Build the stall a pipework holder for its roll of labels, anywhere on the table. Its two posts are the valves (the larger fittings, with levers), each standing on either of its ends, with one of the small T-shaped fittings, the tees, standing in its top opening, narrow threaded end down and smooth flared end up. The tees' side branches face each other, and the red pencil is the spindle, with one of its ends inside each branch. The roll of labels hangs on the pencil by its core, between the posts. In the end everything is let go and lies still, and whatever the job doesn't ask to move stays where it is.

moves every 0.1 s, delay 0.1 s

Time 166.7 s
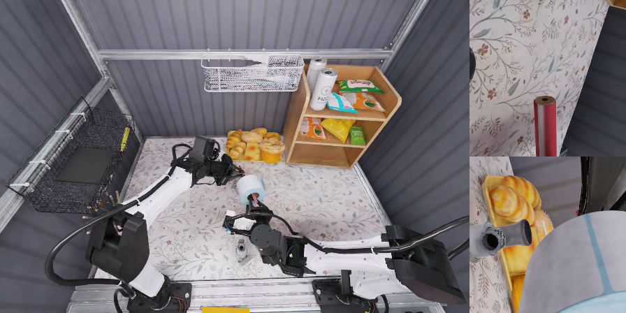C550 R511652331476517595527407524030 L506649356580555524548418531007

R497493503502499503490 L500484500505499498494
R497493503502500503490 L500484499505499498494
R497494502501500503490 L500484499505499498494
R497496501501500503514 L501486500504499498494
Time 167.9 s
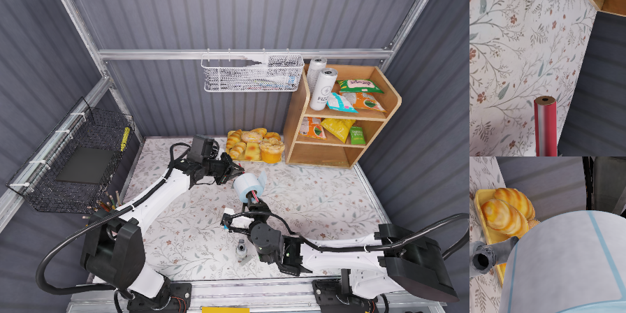C550 R508650332475514596532408522049 L506645356580554528546416528007

R503509498499500497500
R503509498499500497500
R503508498499500497500
R503508498499500497500 L502499499
R502508498499500497500 L502499499
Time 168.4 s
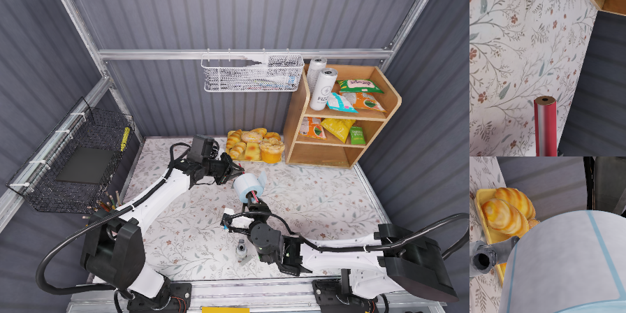C550 R508650332475514596532408522049 L506646356580554527547416528007

R502507498 L502498500
R502506499 L501497501
R502506499 L502497501
R501505500 L502497501
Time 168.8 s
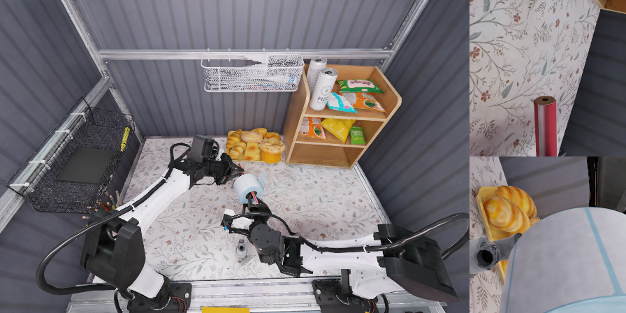C550 R509651331475514596531407522049 L506646356580554527547416528007

R500503500 L502497501
R500502500 L501497501
L501498502
L501498502
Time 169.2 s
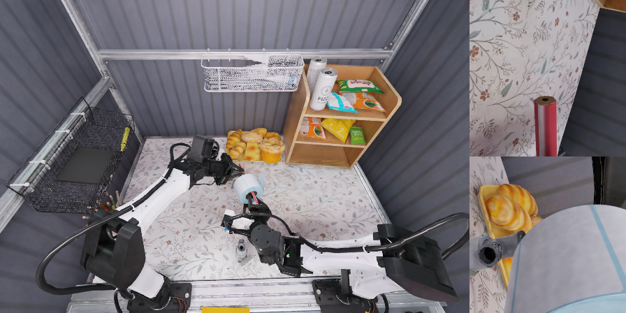C550 R509652331475514596531407522049 L506646355580554527547416528007

L501498502
L501499502
hold
hold
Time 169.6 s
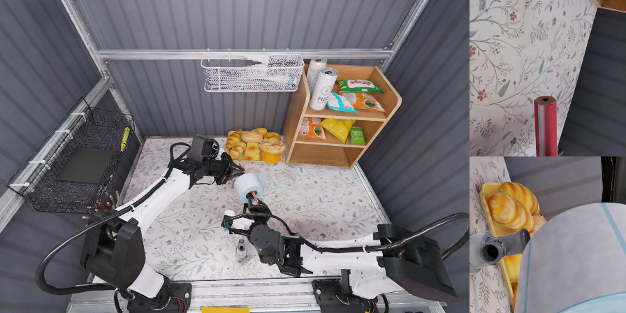C550 R509652331475515596530407522049 L506645356580553527547416528007

hold
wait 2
R500499496
R501498492
R503497486
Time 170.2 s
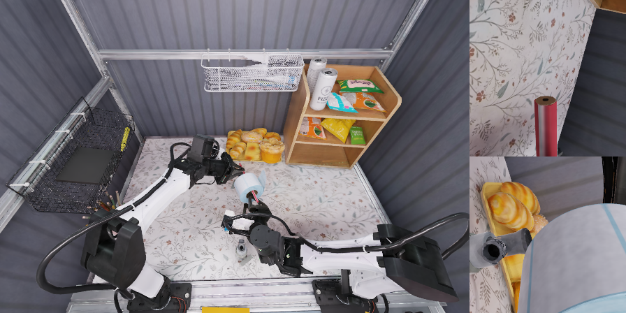C550 R509652330475515596529407523049 L507645356580553527546416528007

R507496483
R510496485 L499501502
R513496488500502499500 L498501505
R516498486499503499500 L496502512
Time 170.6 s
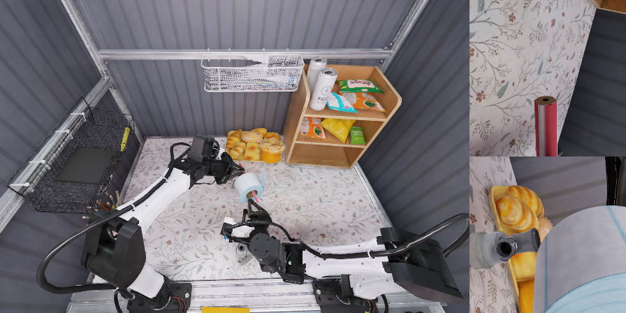C550 R509652325474516595528407523049 L507645356580553527546416528007

R518501480499504499500 L495503518
R521502472497503503500 L493505516501501501494
R523502468496503506500 L491507512502502502494
R528502470493503513500 L492509500503505503494
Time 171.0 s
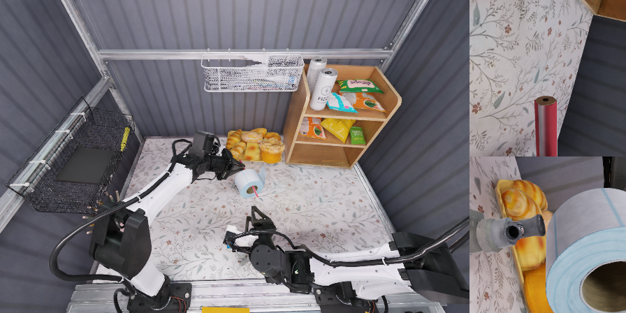C550 R512652316473517595531408526049 L506646362580553527546416527007

R532502474491504518500 L495509492504508503494
R536508481488503522500 L495511484504511504494
R537513484486502524500 L495515480504512505494
R534518486484501525500 L494519476503513506494
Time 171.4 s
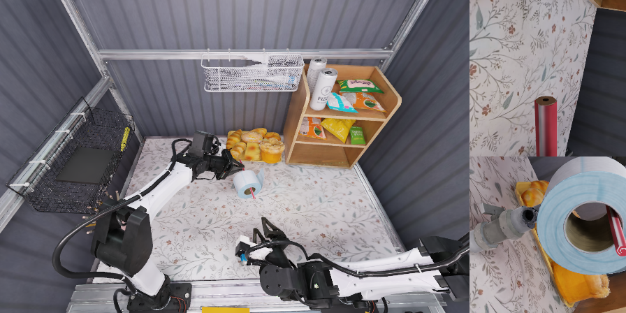C550 R518651308469520593547418533049 L507647361581553524549415519007

R527520485482500526500 L493522472503513506494
R518522483481498525500 L493525469502514506494
R512524482481497525500 L494524467502514506494
R501523481480497526500 L495519467502514505494
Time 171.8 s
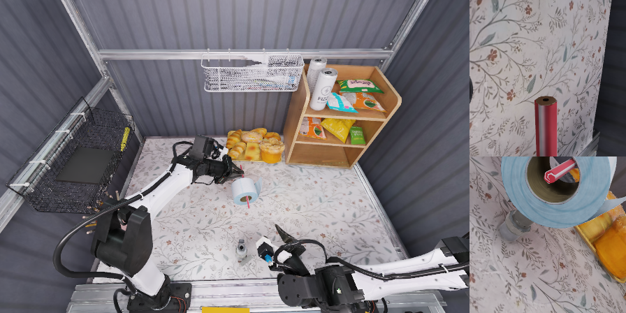C550 R526655302461525588568444546049 L506652356581556517555417508007

R493520481480496529500 L495517466502513504494
R484517479480496529500 L495515467501512503494
R478516478480496530500 L495513467501512503494
R473513479481496528500 L496513472502510502494
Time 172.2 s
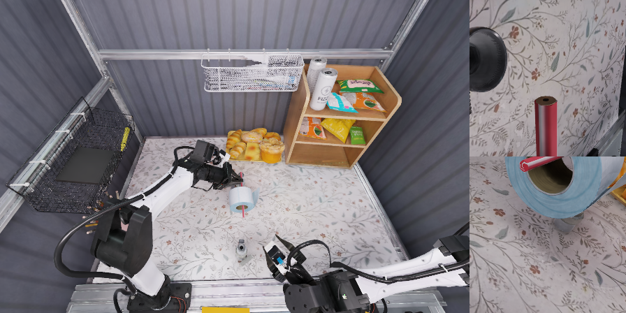C550 R523661296451529582577471557049 L505657351581558511558419500007

R471513480483496526500 L496516476503509501494
R475512488486496521500 L496522478500506501494
R477512494489497516500 L496525481499505501494
R482509502492498511500 L497523485499504500494
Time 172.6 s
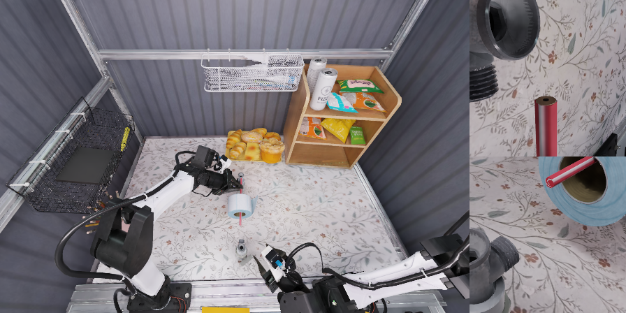C550 R516667292443530576579492561049 L505663347580559508560420496007

R485507508495498506500 L498522487499503500494
R490504509497499504500 L498519489499503500494
R492501506499498503500 L498517489498503500494
R494500502500497502500 L498515489497502501494
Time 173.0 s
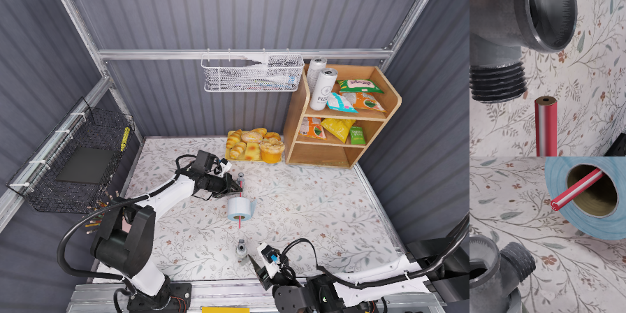C550 R513669294443531576579498561049 L505666347581558509559419493007

R496500502 L497514488496502501494
R498500502 L497514487495502501494
L497514487495502501494
L496514486495502501494
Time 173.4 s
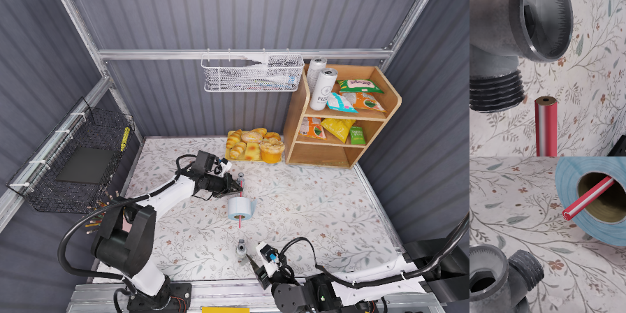C550 R512669294441530575579500562049 L505666347581558509558419492007

L497512488495502501494
L498507492497501501494
L499503496
L499502497
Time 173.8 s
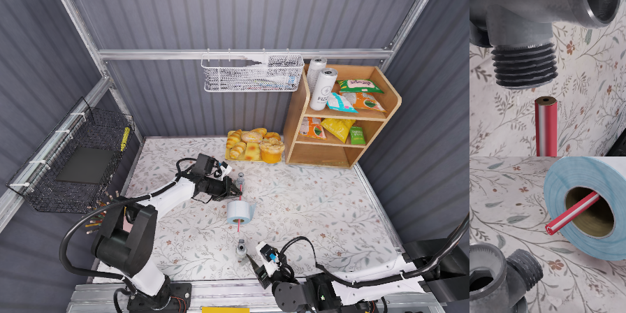C550 R512669295441530575578499562049 L504669345581559506559419494007

L499501497
L500501498
hold
hold
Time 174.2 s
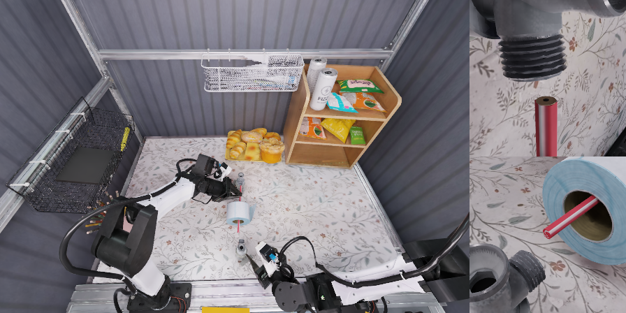C550 R512669295440530574578499563049 L504669344581559505559420494007

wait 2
L502498498
L504497495
L507495493
L508492492
L506489494
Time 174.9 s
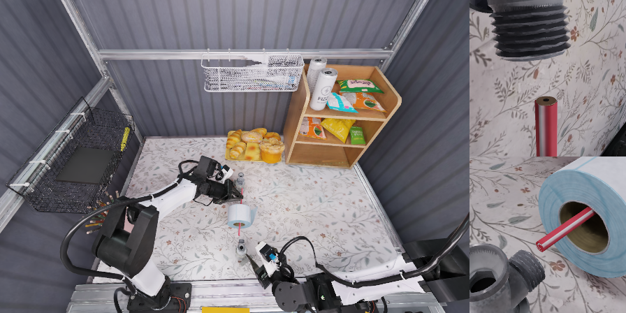C550 R512669295440530574578499563049 L506671341580560502560420495007

L503487496503498499494
L501487500504497499494
L500487503505497500494
L500489504504497500494
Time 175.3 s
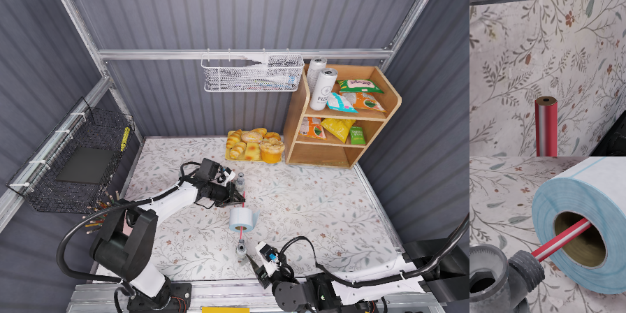C550 R512669295440530574578499563049 L507670338581559501559419496007

L499490505504497500494
L498491506504497500494
L498491506504497500494
L498491506504497500494
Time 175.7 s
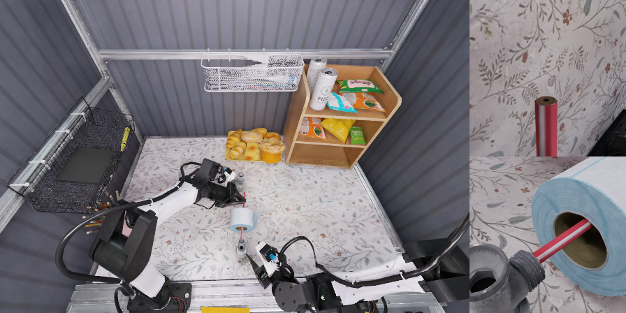C550 R512669295440530574578499563049 L508669338581559501559419496007

L499492506504497500494
L499494505503498500494
L500497503
L499500502
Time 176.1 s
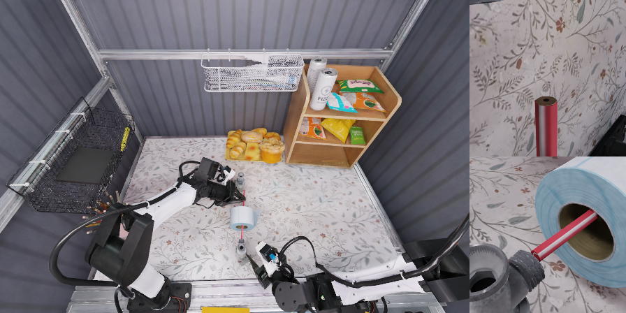C550 R512669295440530574578499563049 L507667339581559504559419495007

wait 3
L499500500
L498499501
L499499500
hold
L499499499
L500499497
L500499497
L500499496
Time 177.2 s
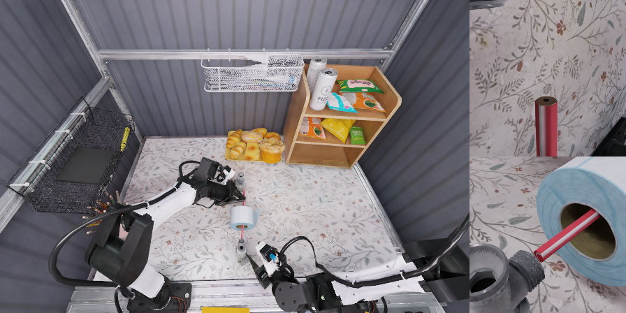C550 R512669295440530574578499563049 L507667339581559505559419495007

L499499497
L499500496
L499500496
L499500496
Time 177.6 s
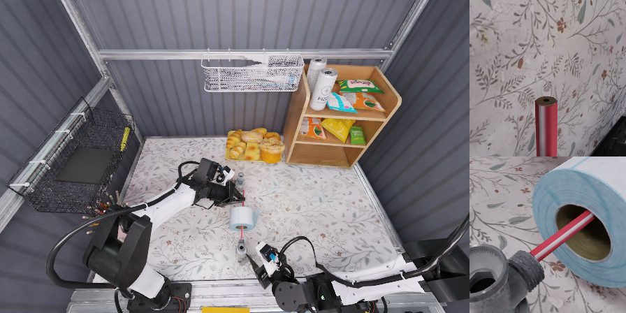C550 R512669295440530574578499563049 L507667338581559505559420494007

L500499495
L500499495
L501499495
L501500496
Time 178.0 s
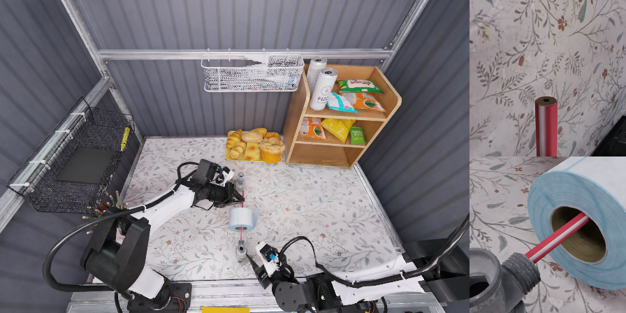C550 R512669295440530574578499563049 L506667337581559505559420494007

L501500497
L501500497
L501500497
L501500498
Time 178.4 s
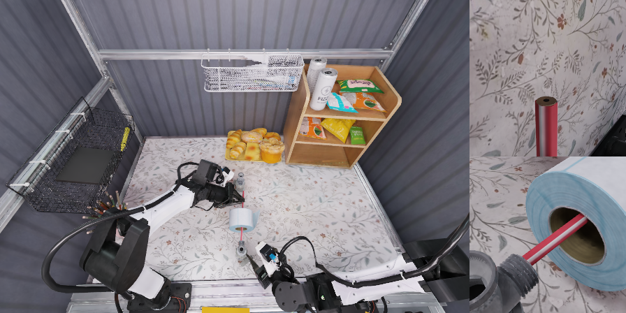C550 R512669295440530574578499563049 L507667337581559505559420494007

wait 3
L500500501
L500500503
L500500505
L500500508
L500500510
L501500511
L501500512
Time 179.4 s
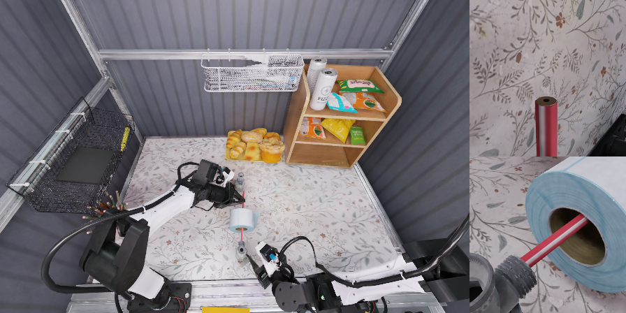C550 R512669295440530574578499563049 L507667337581559505559419494007

L500502511
L499503509
L499504508
L499503507
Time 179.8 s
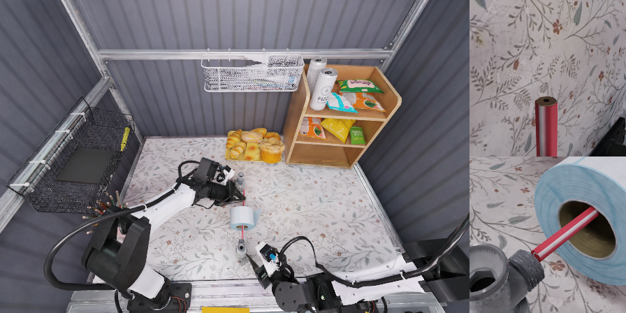C550 R512669295440530574578499563049 L507666338581559505559419494007

L499503507
L499502507
L499502507
L500502505
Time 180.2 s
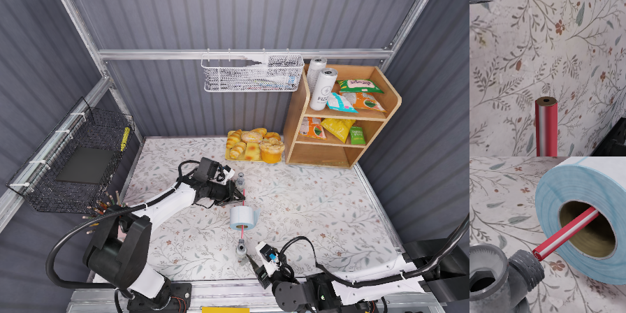C550 R512669295440530574578499563049 L507667339580559505560420494007

hold
hold
hold
hold
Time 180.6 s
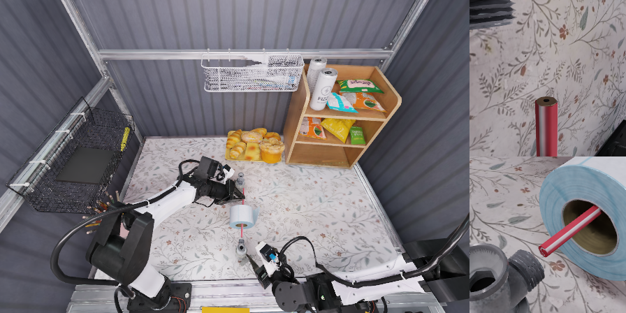C550 R512669295440530574578499563049 L507667340580559505560420494007

hold
hold
hold
L500500498
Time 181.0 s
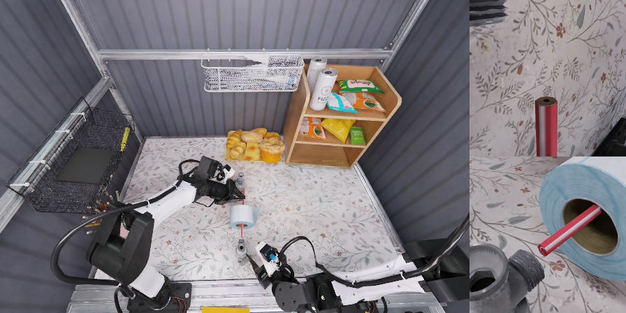C550 R512669295440530574578499563049 L507667340581559504559420494007

L501500496
L500500495
L500500495
L500500494
L500500494
L500500493
L500500493
L500500492
L499500491
L499500490
L499499489
L499498490
L499496490
L500495491
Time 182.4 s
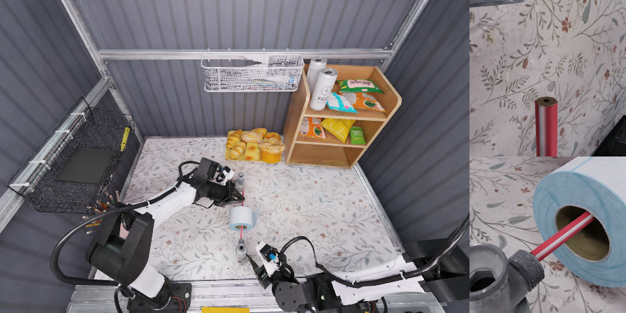C550 R512669295440530574578499563049 L507668338580559504559420495007

L500495491
L500496492
L500497493
L500497493
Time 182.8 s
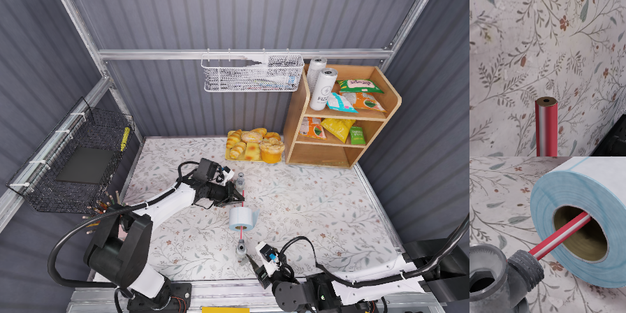C550 R512669295440530574578499563049 L507668338581559504559420495007

L500497493
L500498494
L500499498
hold
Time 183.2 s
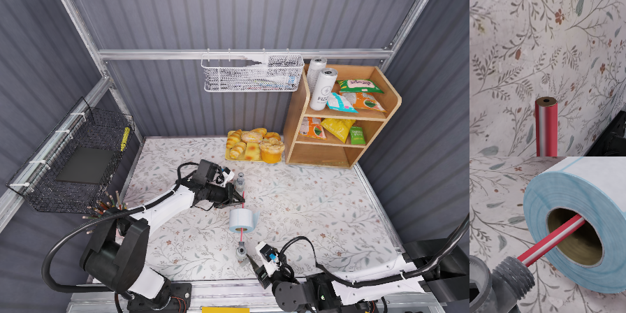C550 R512669295440530574578499563049 L507667336581558504558419494007

hold
hold
hold
L499501503
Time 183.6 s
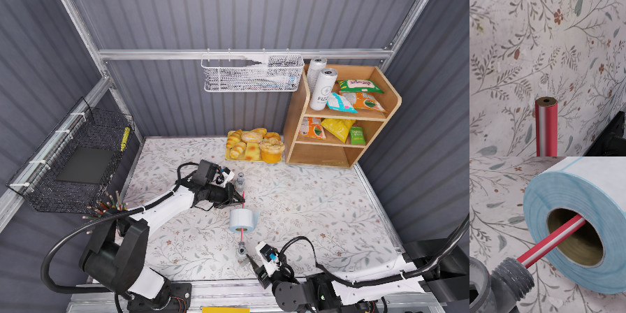C550 R512669295440530574578499563049 L507667336581558504558419494007

L499501504
L500500506
L500500508
L500500510
L501500511
L501500512
L501502512
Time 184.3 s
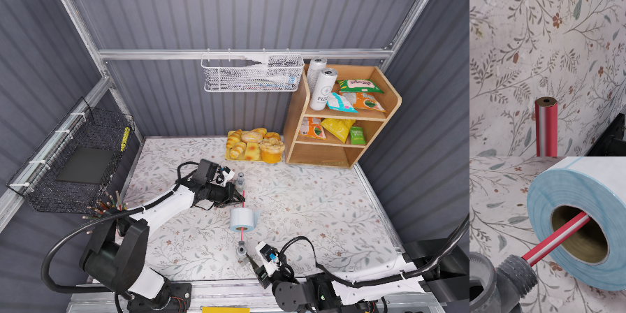C550 R512669295440530574578499563049 L507666337581558505558419494007

L500503510
L499503508
L498503507
L498503507
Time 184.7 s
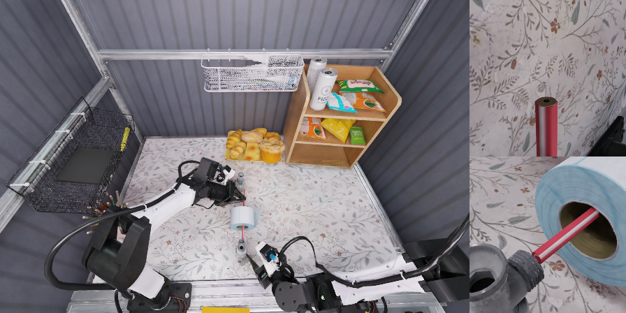C550 R512669295440530574578499563049 L507666338581558505558419494007

L498503507
L499503507
L499502505
L500501502
hold
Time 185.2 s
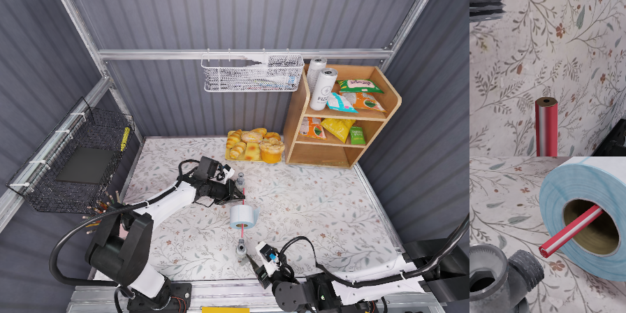C550 R512669295440530574578499563049 L507667340581559505559420494007

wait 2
L500499499
L499499497
L499499497
L499499496
L499499495
L500499494
L500499494
L500499493
L500499491
L500499491
L500499489
L500499488
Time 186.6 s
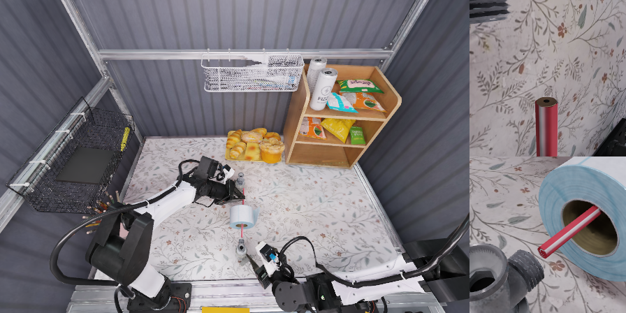C550 R512669295440530574578499563049 L507667340580559505560420495007

L499498488
L499496489
L500495490
L500495491
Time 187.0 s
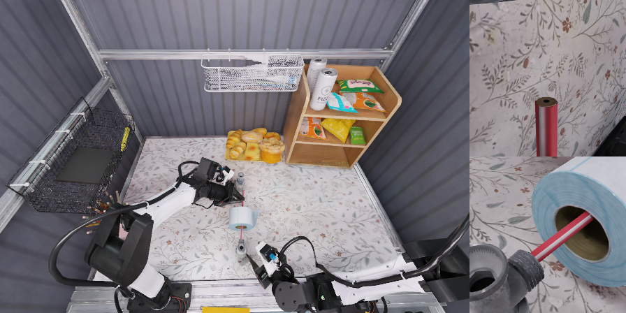C550 R512669295440530574578499563049 L506668338580560504560420495007

L500496492
L501496492
L501496492
L501496492
L501496494
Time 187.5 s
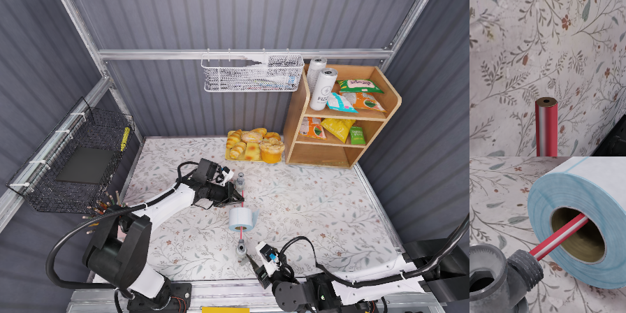C550 R512669295440530574578499563049 L506668337580559504560420495007

L501497497
hold
hold
hold
